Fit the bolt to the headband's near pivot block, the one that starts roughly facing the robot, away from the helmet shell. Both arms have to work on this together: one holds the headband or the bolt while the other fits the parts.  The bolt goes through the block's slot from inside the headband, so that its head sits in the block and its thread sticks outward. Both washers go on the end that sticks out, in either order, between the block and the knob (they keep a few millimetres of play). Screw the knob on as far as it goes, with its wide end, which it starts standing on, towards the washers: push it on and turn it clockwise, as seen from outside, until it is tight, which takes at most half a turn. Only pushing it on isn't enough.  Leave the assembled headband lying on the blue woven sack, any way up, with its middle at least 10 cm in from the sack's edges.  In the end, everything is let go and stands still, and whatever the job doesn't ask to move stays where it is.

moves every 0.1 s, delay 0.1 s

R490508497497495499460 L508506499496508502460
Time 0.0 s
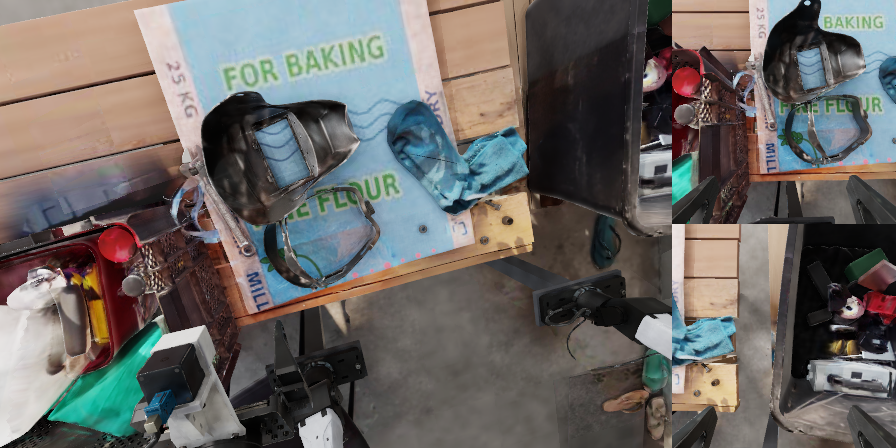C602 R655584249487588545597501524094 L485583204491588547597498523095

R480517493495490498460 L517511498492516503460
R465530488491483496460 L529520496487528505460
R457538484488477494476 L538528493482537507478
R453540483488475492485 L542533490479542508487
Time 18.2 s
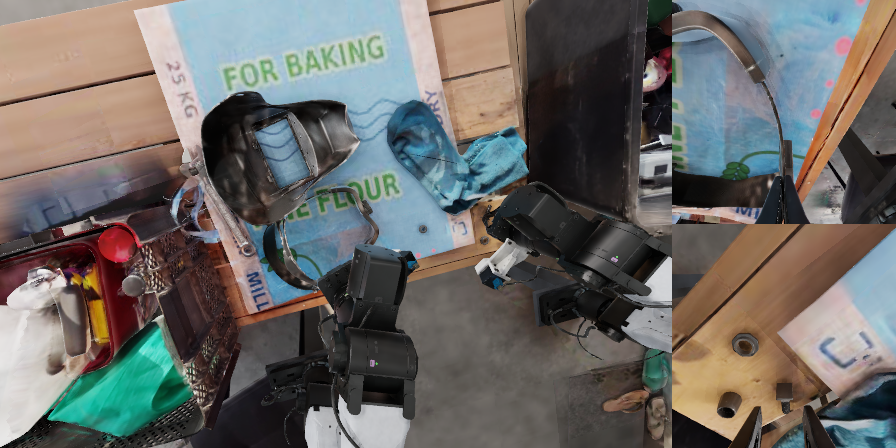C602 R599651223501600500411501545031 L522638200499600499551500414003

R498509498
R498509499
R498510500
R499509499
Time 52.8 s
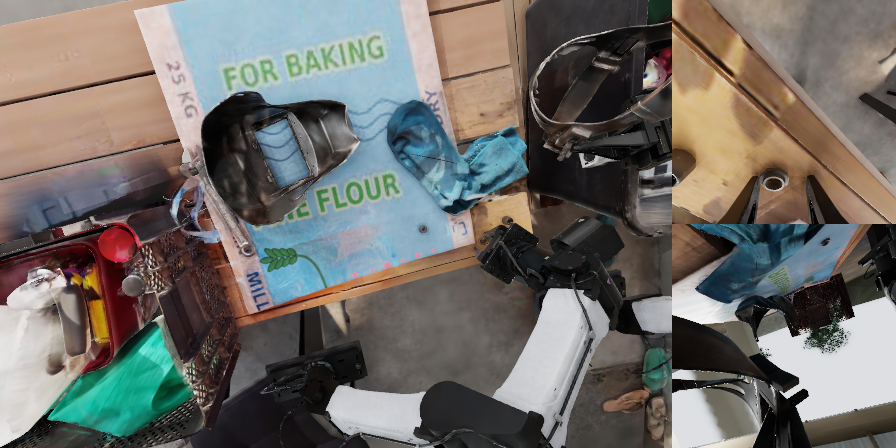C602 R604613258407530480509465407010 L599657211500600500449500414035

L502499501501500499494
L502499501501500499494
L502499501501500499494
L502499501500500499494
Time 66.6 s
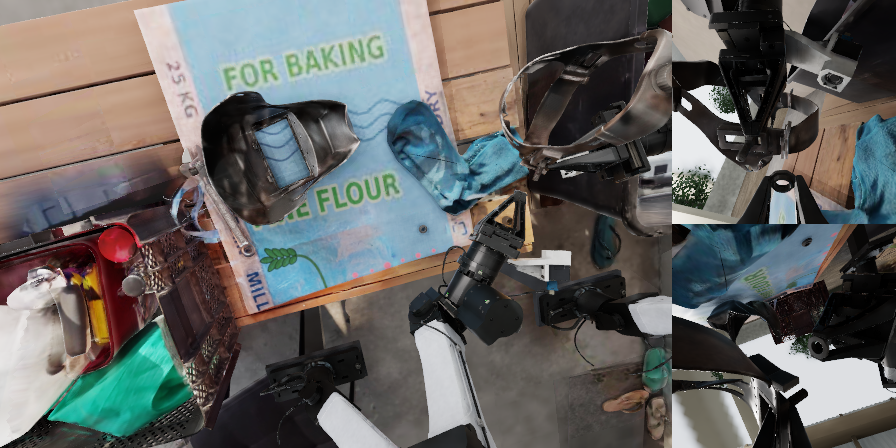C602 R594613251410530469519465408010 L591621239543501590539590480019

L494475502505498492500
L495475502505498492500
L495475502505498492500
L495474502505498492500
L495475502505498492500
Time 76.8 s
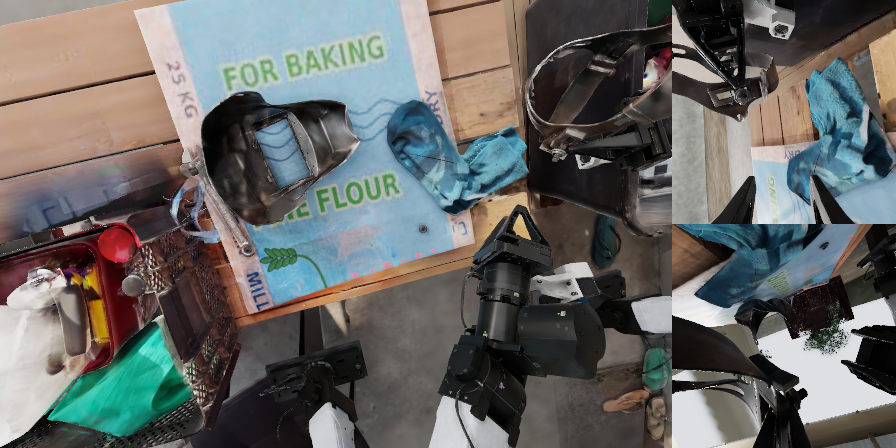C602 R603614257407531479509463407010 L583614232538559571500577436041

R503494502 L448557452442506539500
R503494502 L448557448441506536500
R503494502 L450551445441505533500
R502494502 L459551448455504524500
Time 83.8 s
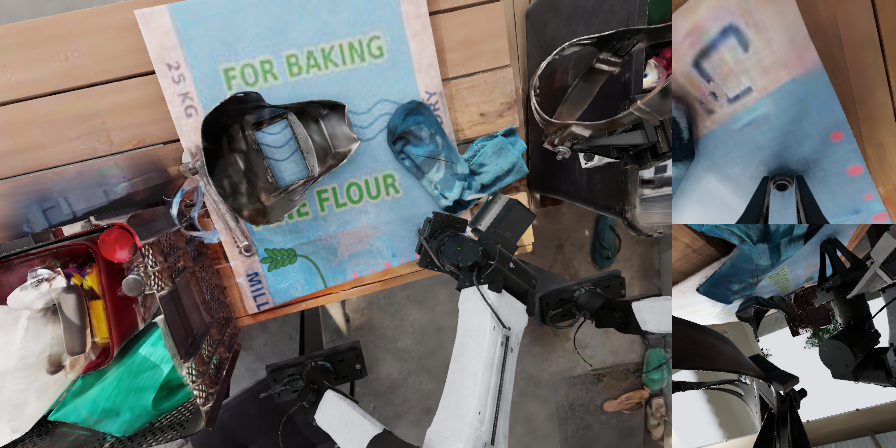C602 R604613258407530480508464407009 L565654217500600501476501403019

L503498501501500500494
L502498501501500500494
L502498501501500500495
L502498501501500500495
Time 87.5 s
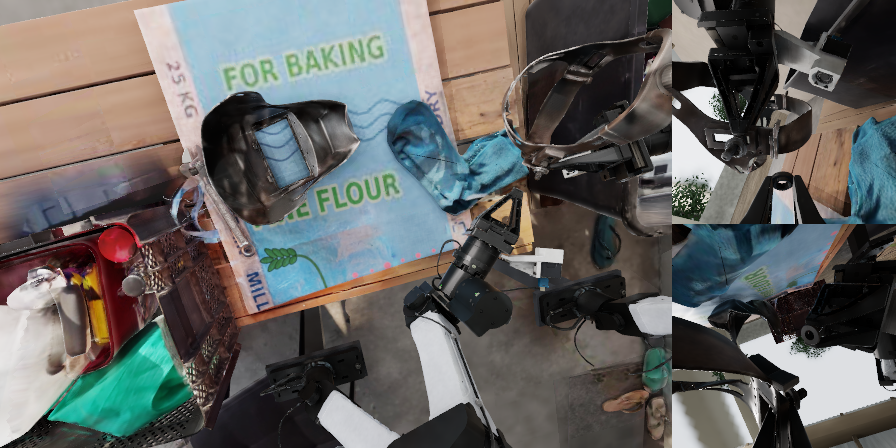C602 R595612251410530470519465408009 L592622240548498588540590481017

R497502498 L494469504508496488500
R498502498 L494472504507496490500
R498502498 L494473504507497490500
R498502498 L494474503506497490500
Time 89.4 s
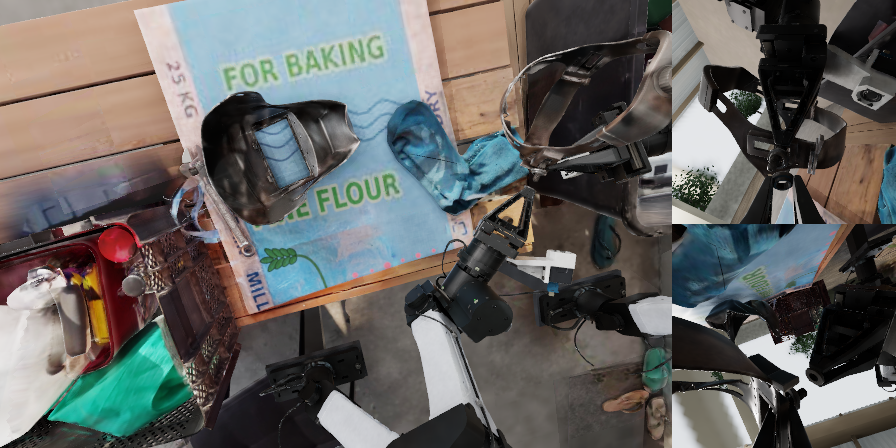C602 R594612251410530469520465409009 L590614242544487589549586489017

L500496500
L500496500
R500502499 L500496500
L500496500
R499502498 L499495500
R497502497500499499491 L498494501
R496502496 L497493502
R495501496500498500491 L496493502
R495501495 L496492502501499498500
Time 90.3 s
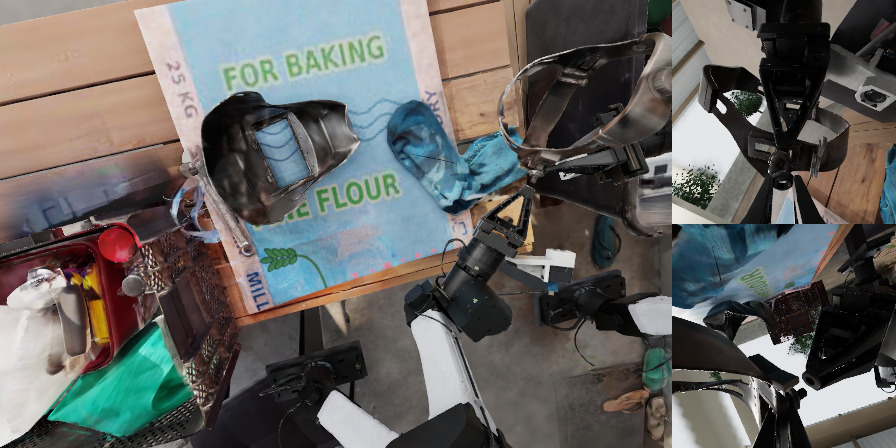C602 R593613250410530468520464409009 L589614242543486589549586489017

R496501495500498500491 L497492501
R496501496 L498492500
R497501496 L499492500
R497502496499498499491 L499489500
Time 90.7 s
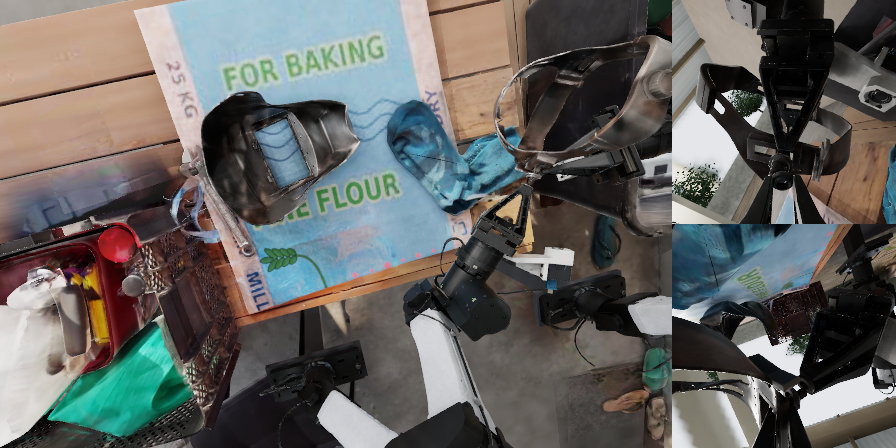C602 R592613249411530467522465409009 L589614243543486589549586490017

R497504496 L498486499502500498500
R497507496497498499491 L498484499503500497500
R496509496496498498491 L498482499503500497500
R496512497495498498491 L498481498503500497500
R495514497495498498491 L497479498504500496500
R495513495495498498491 L497479499504500496500
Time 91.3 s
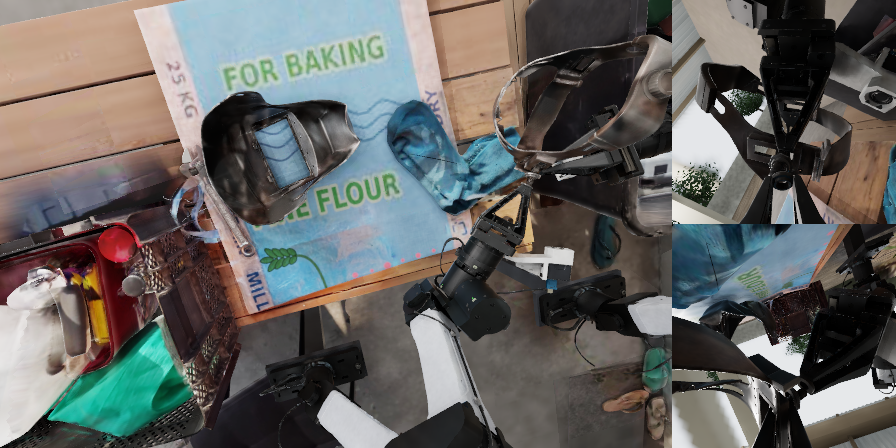C602 R592613249410530467522464409009 L588614243542487590550586490017

R494512494496497497491 L497479499504500496500
R493507491498496497491 L497482499503500497500
R491504488499496498491 L497484500503500497500
R491498487500495498491 L497489501502500498500
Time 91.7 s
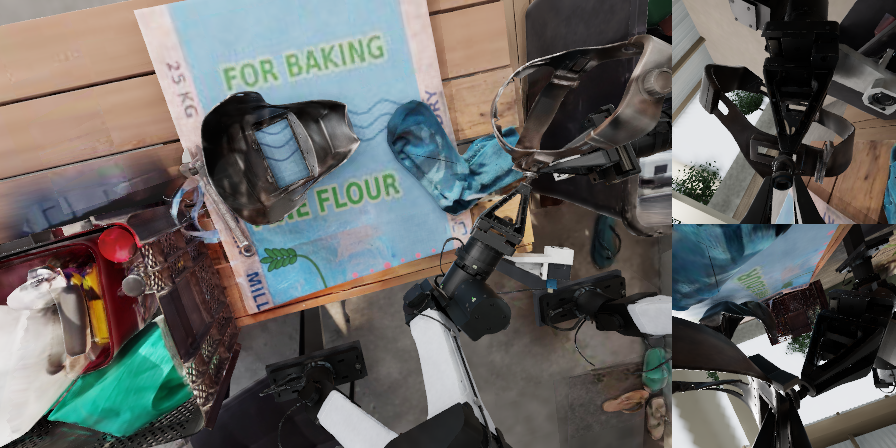C602 R592614249410529467522464409009 L588614243542487590550586490017

R491493485501495499491 L497493502501500499500
R491495484500495498491 L498493501
R492498485499495498491 L499493501
R492499485499496498491 L499493501
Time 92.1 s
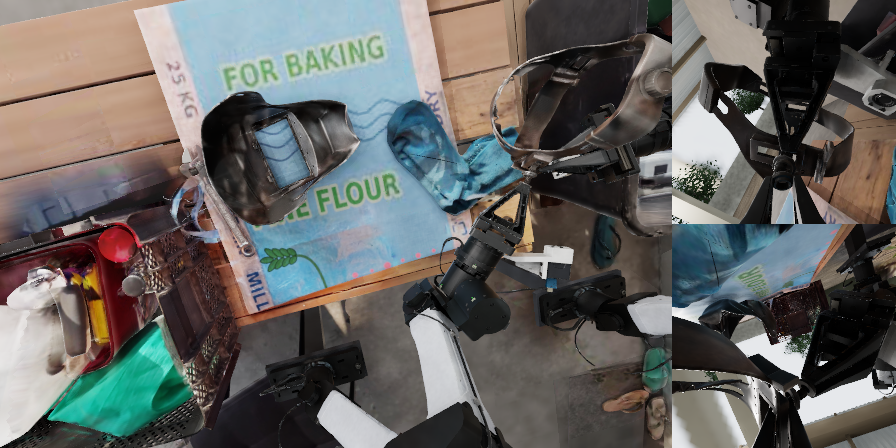C602 R591613250410529467523466409009 L588614243541486590550586490017

R492498484498496498491 L499493500
R492499484498496498491 L499493500
R493499484498496497491 L500493500
R493499484497496497491 L500493500
R494499484497496497491 L500493500
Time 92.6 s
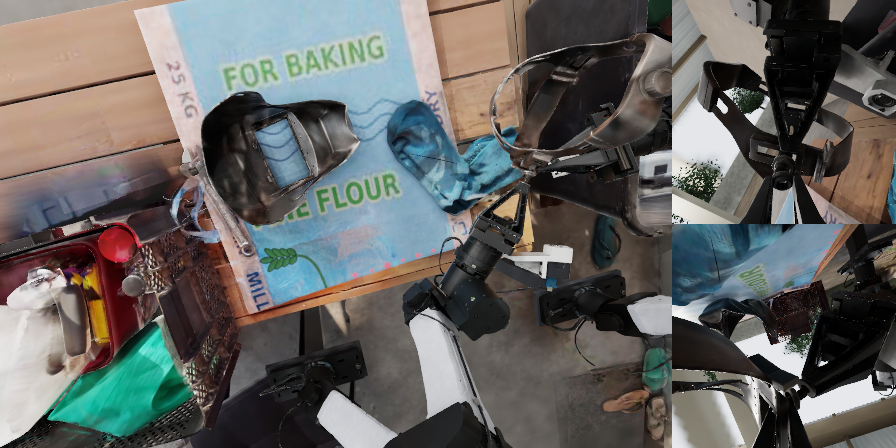C602 R591613250410529467523467409009 L587614243540486590550586491017

R494499484497496497491 L500493500
R494499483497496497491 L500493500
R497499487497497497491 L501493499
R500499490497498497491 L502492498
R502501492496499497491 L502490498502502498500
R503503494496500497491 L501487498502502498500
R503505494495500497491 L501485498503502498500
R503507495494500496491 L501483497503502497500
R503508495494500496491 L501482497503502497500
R503509495494500496491 L501481497503502497500
R501509494494499496491 L500481497503502497500
R500509492494498496491 L500482498503501497500
R496506489495497497491 L500485498503501498500
R493504486497496497491 L501489498
R494499488500496498491 L501495500501501499500
R495494488502497499491 L501500500500501500500
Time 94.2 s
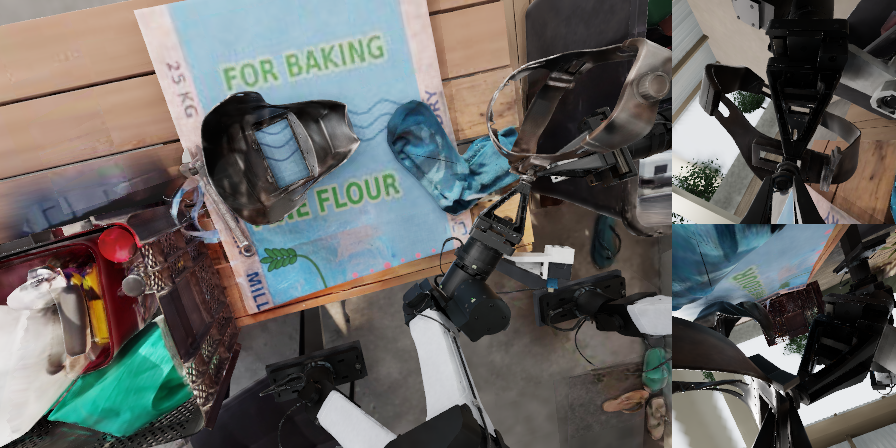C602 R590613248411529465524464410009 L587613243540486590551586491017

R495497489501497499491 L501498500
R495499489500497498491 L501496500
R496500490499497498491 L501497499
R499500493 L502497499
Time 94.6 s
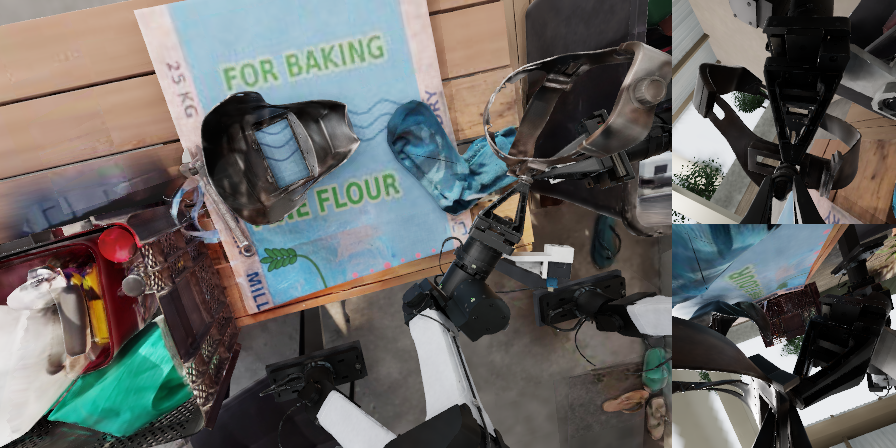C602 R589613247412529463526465410009 L586613244539485591551586492017

R500500495 L503496498
R500500496 L503496498
R500500496 L502496498
R500500496 L503496498
R500500496 L503496498
R500500496 L502496498
R500500496 L502496498
R500500496 L502496498
R500500496 L503496498
R500500497 L502496498
R500500497 L502496498
R500500497 L502496498
R500500497 L502496498
R500500497 L502496498
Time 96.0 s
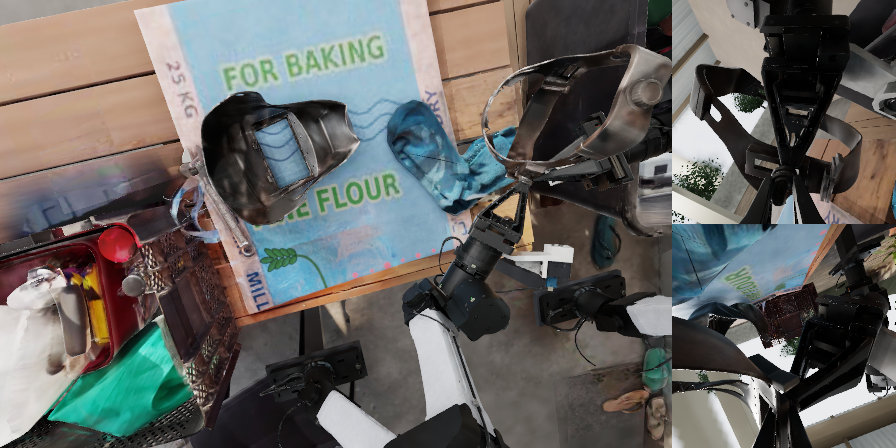C602 R589613246412530463526464410009 L586613244540486591551586491017

R500500497 L502496498
R500500497 L502496499
R500500497 L502496499
R500499497 L502496498
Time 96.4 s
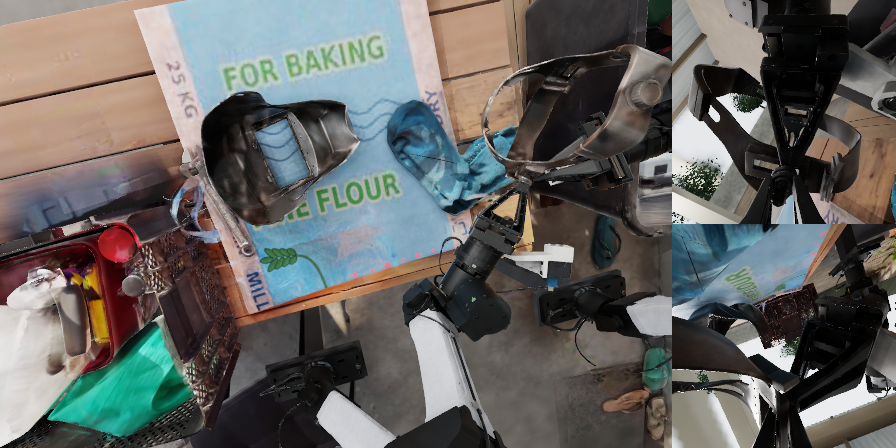C602 R589613246412530463526465410009 L587613244540487591550586491017

R500499497 L501496499
R500499497 L501495499
R500499498 L501495499
R500499498 L501495499
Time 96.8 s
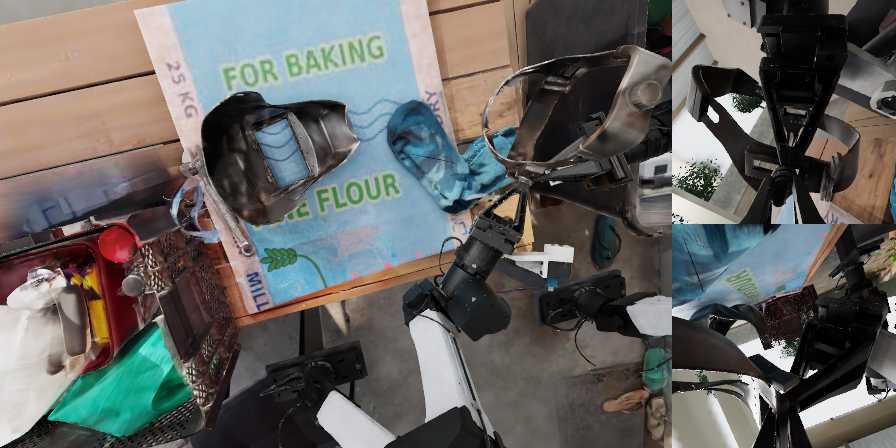C602 R589613246412531463526465410009 L587613244540487591550586490017

R500499498 L501495499502501499514
R499499498 L501496499502501499509
L500496499
R501499503 L500496499
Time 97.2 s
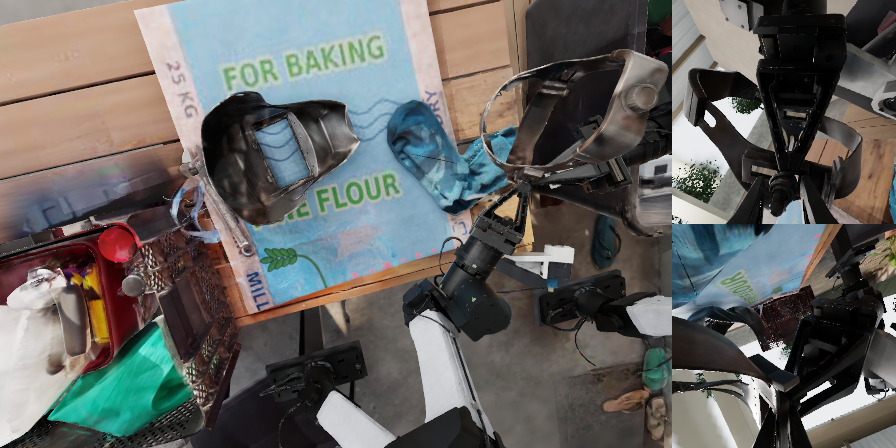C602 R589613245413531461527463411009 L587613244541487590550586490027

R501499503 L500496500
R501499503 L499496500
R501499503 L499496500
R500499503 L503496497502501499500
R500499502 L507496494502502499500
R500499502 L512496490502504499500
R500499503 L515496487502504499500
R504500506501502501491 L519495484502505499500
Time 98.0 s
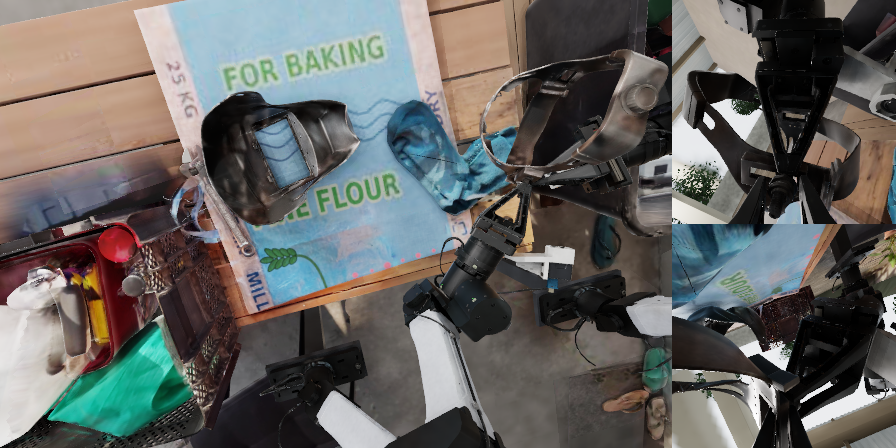C602 R588613244413531461527463411009 L588613243542487590550586489026

R508500511501504501491 L519495483502506498500
R516499520502508502491 L519496483501506499500
R522499526502510502491 L518496483501506499500
R526499530503512503491 L517501484496506506516
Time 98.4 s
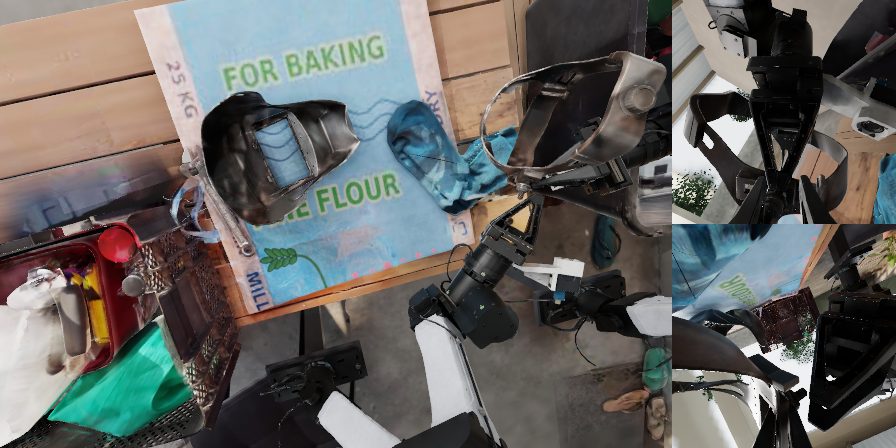C602 R590613245413532462525462411009 L593612239547486587550586487026

R526499528503511502491 L514506487491506514516
R524499525503510502491 L515514487482507525509
R525499525502510502491 L517526486475510535500
R524499523502510502491 L520540484469512542500
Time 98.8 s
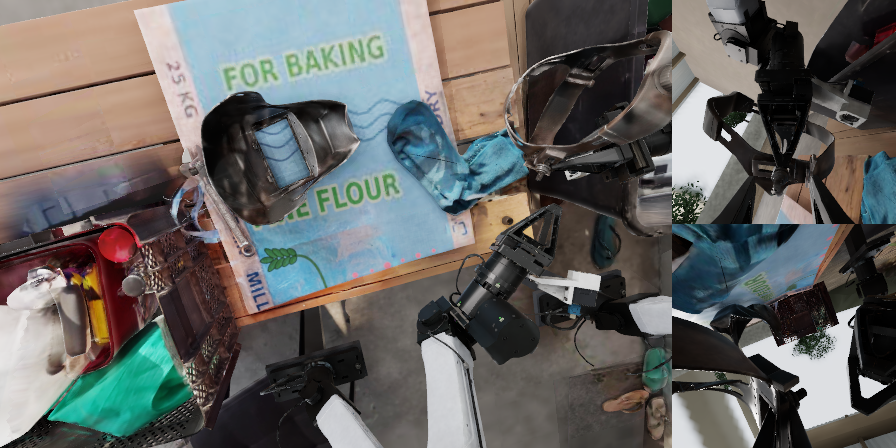C602 R597613251410532470516462409009 L598609235553497585540589477041

R522499521502509502491 L520552482465513547500
R516499517502507502491 L516564477461514550500
R511499513503505502491 L511570472459515551500
R508499511503504502491 L506572469458515551500
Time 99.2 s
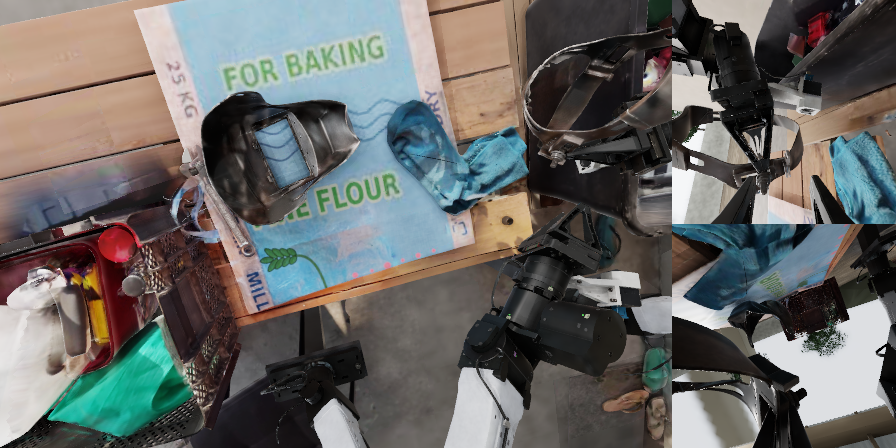C602 R602613255408532476510462408009 L607609234557537573507586450041

R507499510503503502491 L503578466456515552500
R506499510503503502491 L498580462454514552500
R506499510502503502491 L494574458453514551500
R506499510502503502491 L486574458459511545500
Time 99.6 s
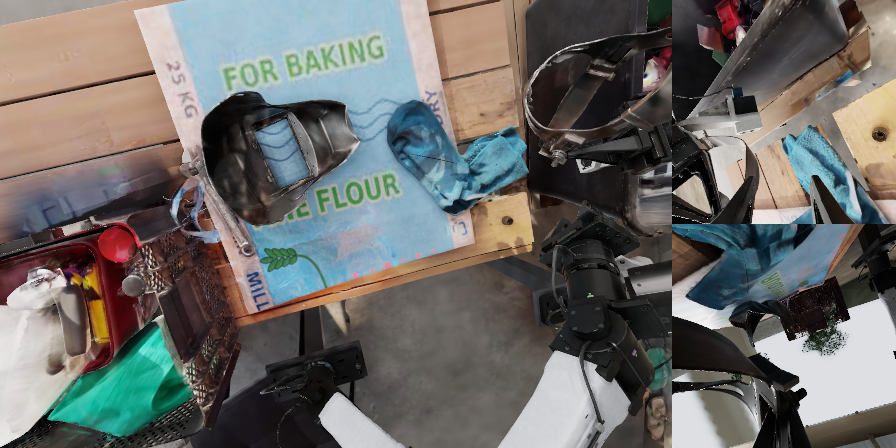C602 R602613256408532477510462408009 L615620232543578546472560425041

R506499510502503502491 L479577459464509539500
R506499510503503502491 L472577461471507533500
R506499510503503502491 L474570469478505526500
R505499509503503502491 L478552475485504519500
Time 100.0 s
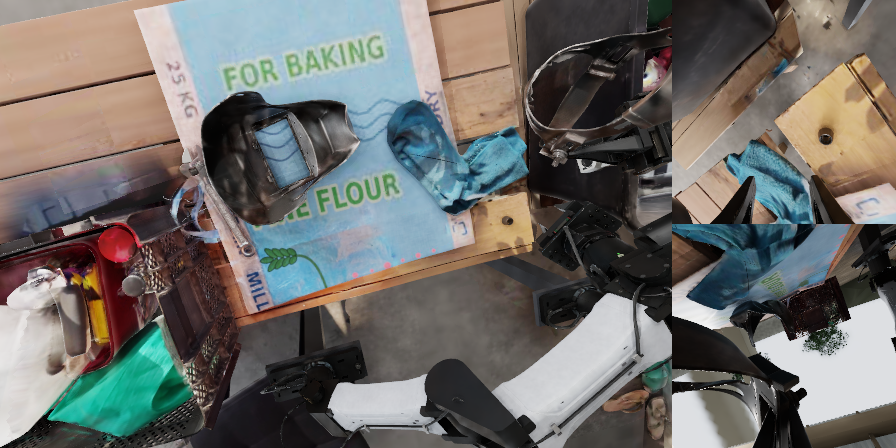C602 R603613256408532477510462408009 L616637227519596518455525414041

R504499508503502502491 L487536483490504512500
R503499508503502502491 L493523488493504508500
R503499507502502502491 L496519490495504506500
R503499507502502502491 L495519490495504506500
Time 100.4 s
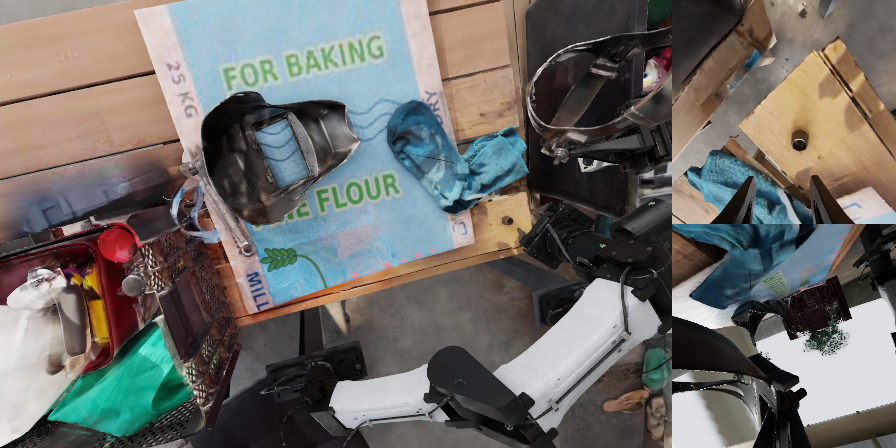C602 R603613256408532478509462408009 L613643224512599512453516413041

R503499507502502502491 L494520489495503506500
R503499507502502502491 L494520489495503506500
R503499507502502502491 L494520489495503506500
R503499507502502502491 L494520489495503506500
R501499505 L494519489495504506500
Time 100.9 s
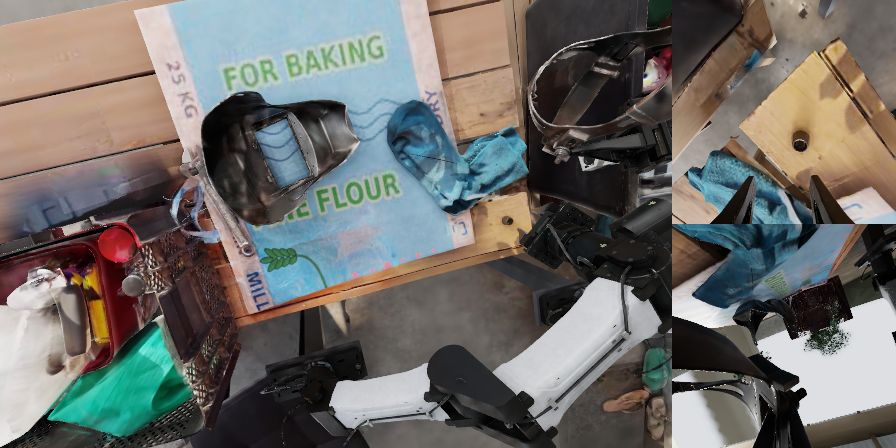C602 R603613257408532479509463408009 L613643224512599511453516413041

R500499503 L495517491495503505500
L495516492496503505500
L495516492496503505500
L496516493496502505500
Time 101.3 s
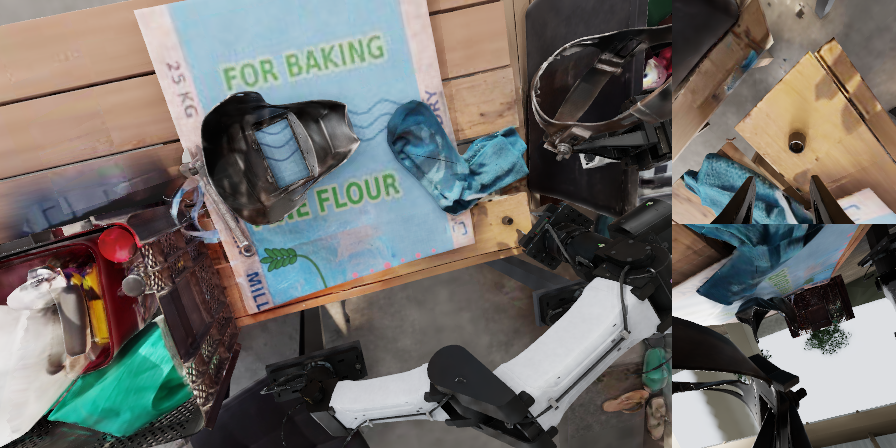C602 R604613258407531480508464407009 L613644224511599510452515413041

L496516493496502505500
L496516493496502505500
L496514493497502504500
L497512494497502504500
L497512494497502504500
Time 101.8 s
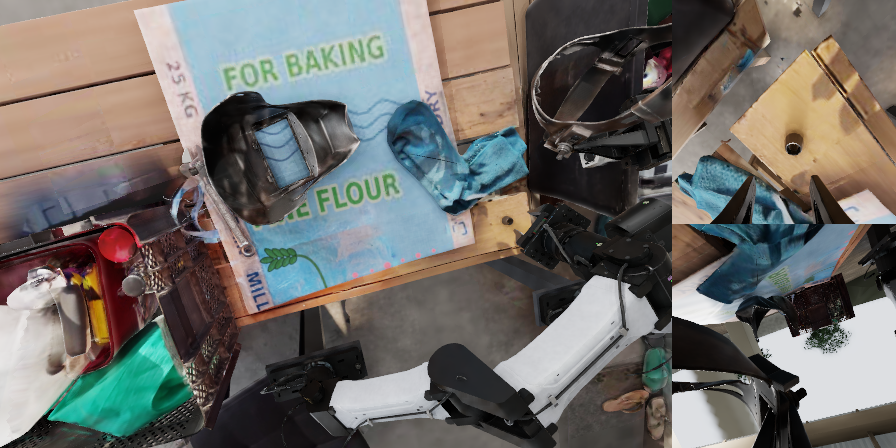C602 R604613258407530480508464407009 L612645223510599509452513413041

L498511494497502503500
L498511494497502503500
L498511494497502503500
L498512494498502504500
L498511495498502504500
L497512495498502504500
L497511495498502504500
L497512495498502504500
L497512495498502504500
L497512495498502504500
L497512495498502504500
L497512495498502504500
L497511496498502504500
L496510497498501503500
L497505499
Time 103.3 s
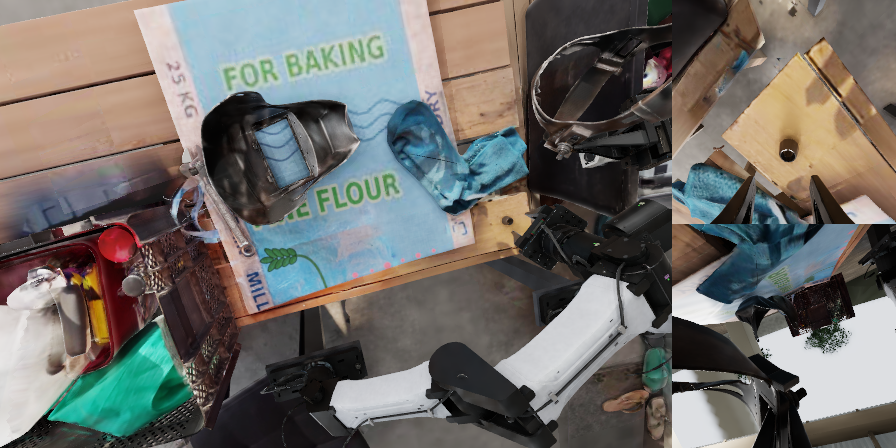C602 R604613258407530480508464407009 L612647222508599507450511414041

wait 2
L498499500
L499502500
L499505500499500501500
L500506500
L500508501
L501509501499500501500
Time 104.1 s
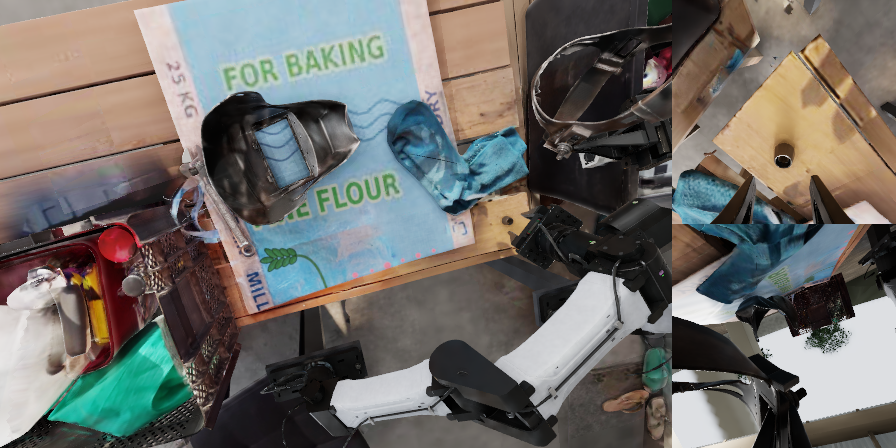C602 R604613258407530480508464407009 L612649221507600506450509414041

L501507501
L502508501
L501508501
L502508501
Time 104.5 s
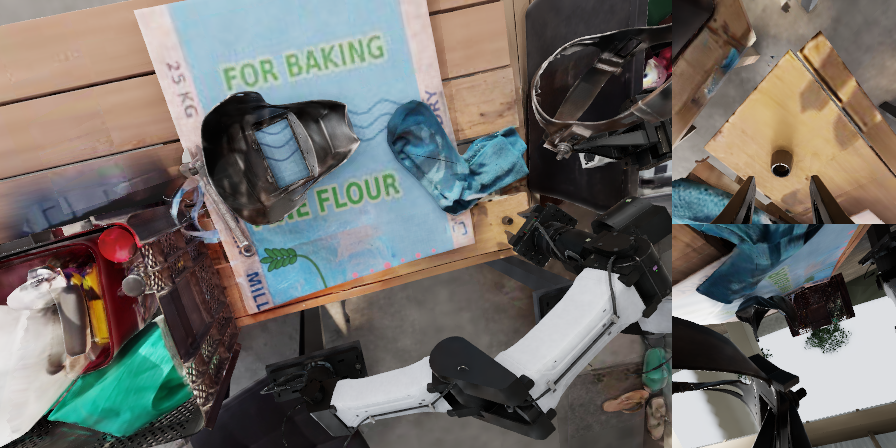C602 R604613258407530480508464407009 L612651221506600505450508414041

L501511501
L502510501
L501510501
L502509501
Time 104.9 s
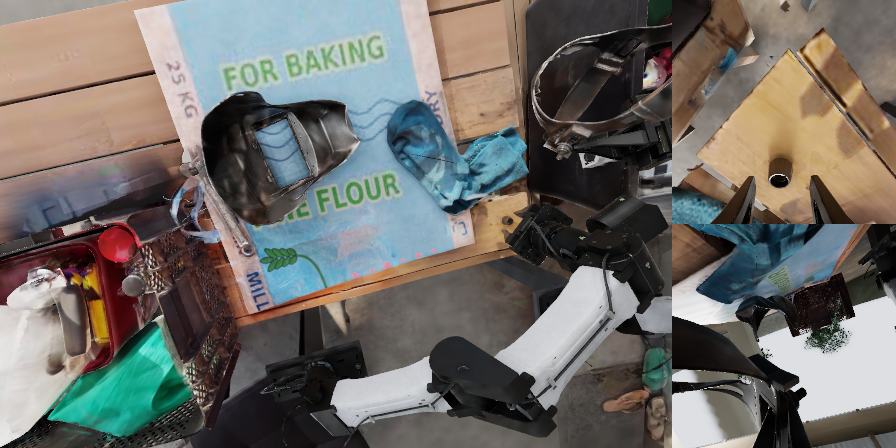C602 R604613258407530480508464407009 L612654221505600505450507414041

L503508502
L503507502
L502508502
L502508502
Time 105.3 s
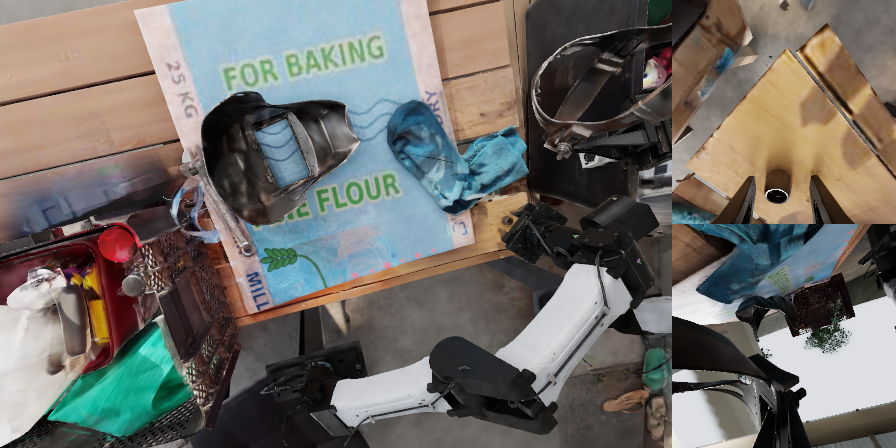C602 R604613258407530480508464407009 L612657221505600505450507414041

L502508501
L500500500
hold
hold
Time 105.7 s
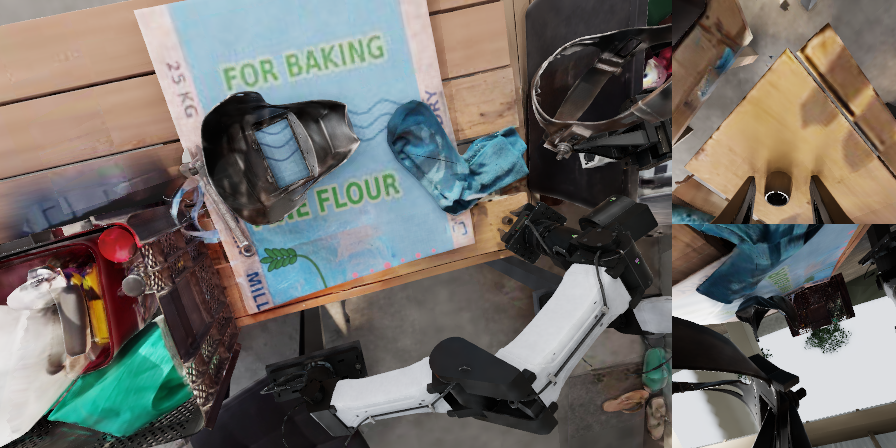C602 R604613258407530480508464407009 L612657221506600505450507414041

hold
L502501501500500499492
L502502501500500499492
L501502501500500499484
L501502501500500500484
L501502500500500500484
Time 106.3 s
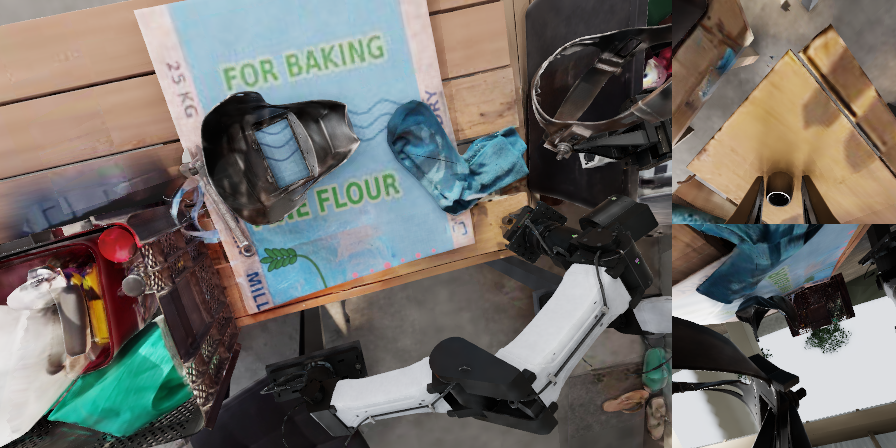C602 R604613258407530480508464407009 L612657222506600505450508414025

L500502500500500500486
L500502500500500500487
L500502500500500500492
L500502500500500500492
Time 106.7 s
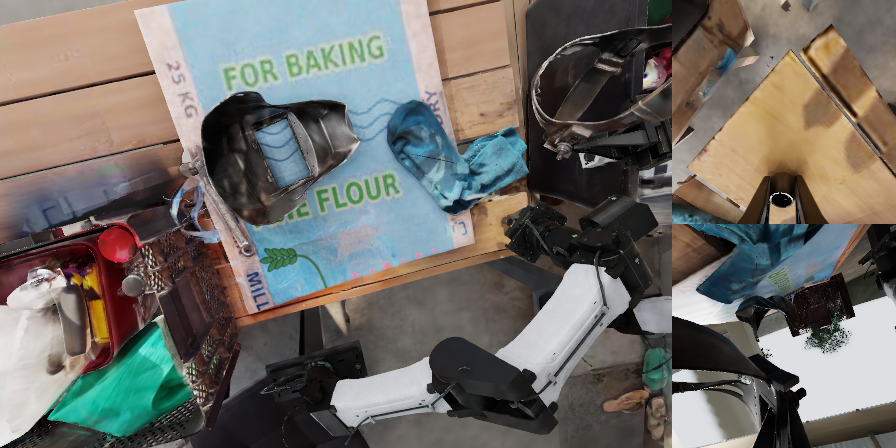C602 R604613258407530480508464407009 L612657222506600505450508414019

L500502500500500500492
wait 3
L499502499
L499488499500489498490
L499475499500478496490
L499457500500461491490
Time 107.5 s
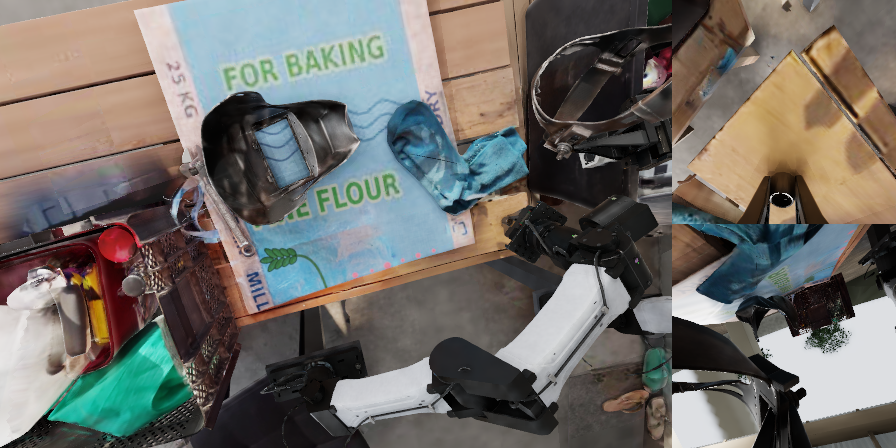C602 R604613258407530480508464407009 L612657222506600506453508412019

L500439502500448487490
L498436506504441479490
L497441510509438472490
L494457512510438467490
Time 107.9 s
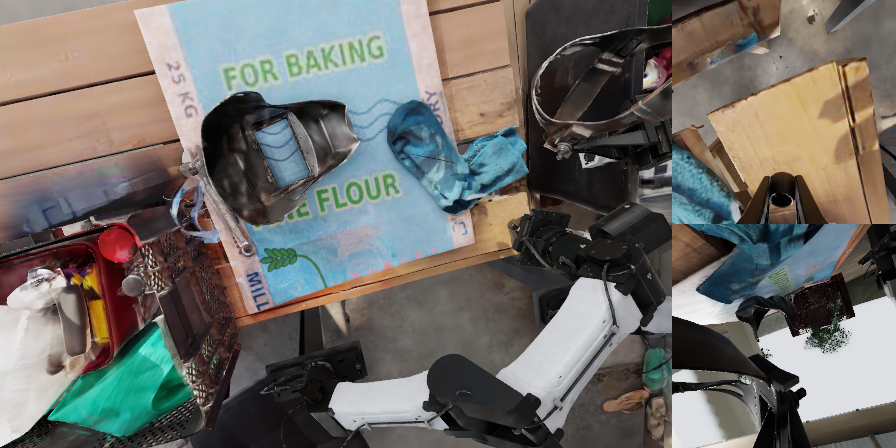C602 R604613258407530480508464407009 L610649219510599509495509401019

L501466522513438462490
L508469531514439457490
L510467535513439454490
L510462537511441450490
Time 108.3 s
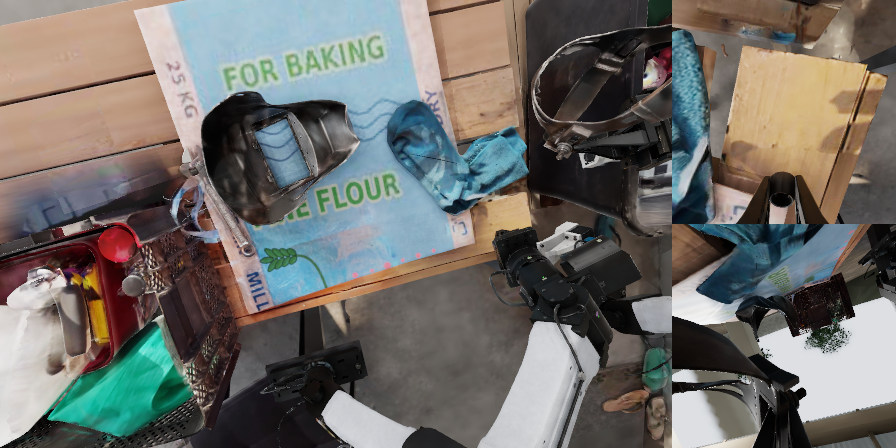C602 R604613258407530480508464407009 L603648216523594524550509414019

L509457538510442446490
L507454538508444443490
L506453538506446441490
L505451537505449438490
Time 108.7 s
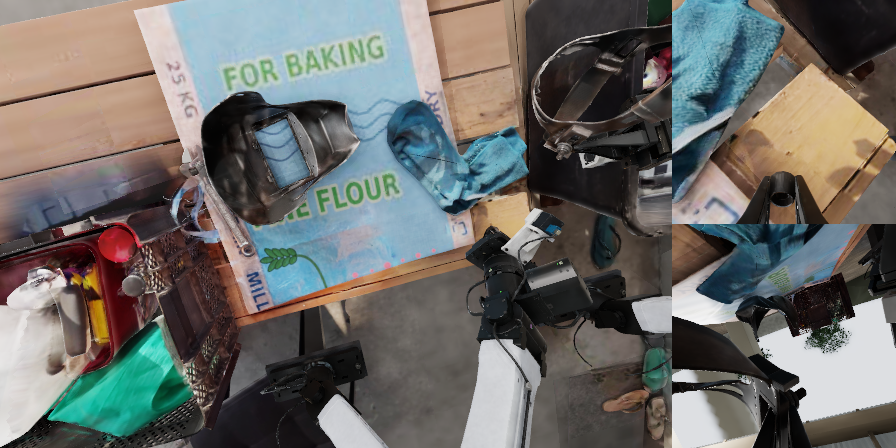C602 R604613258407530480508464407009 L600649219538581544586486452019

L503450536503452436490
L502448535502455434490
L500445535501458432490
L499443533500461429490
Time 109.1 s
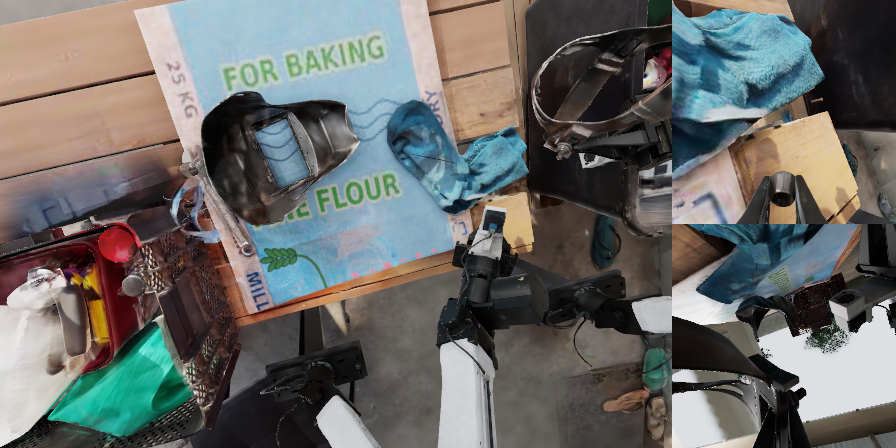C602 R604613258407530480508464407009 L597649222548563561582444493019

L496447531499464428490
R495500497500498500491 L493447531498469428490
R491500494500497500491 L490445530498473429490
R482500487500494500491 L488428533502478434490
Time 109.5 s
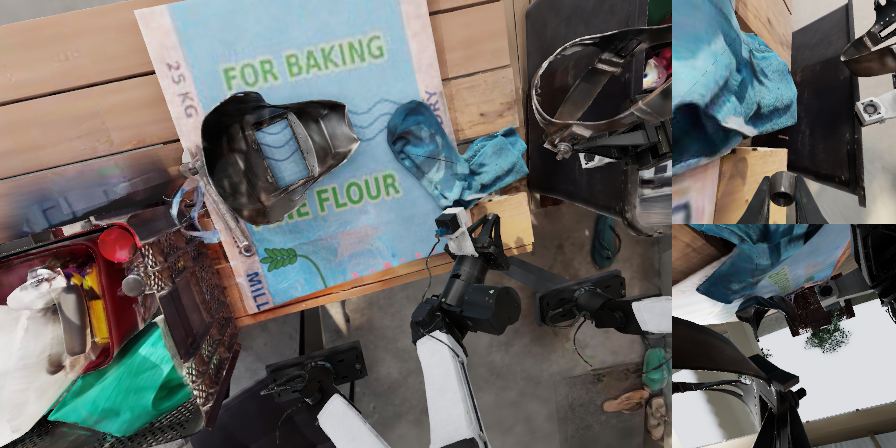C602 R604613258407530480508464407009 L595644227553537576537409518019

R475500482500491500491 L487415534506482440490
R472500479500490500491 L487416531508486450490
R475500481501491500491 L487423527508489458490
R484500487500494500491 L491435521508493467490
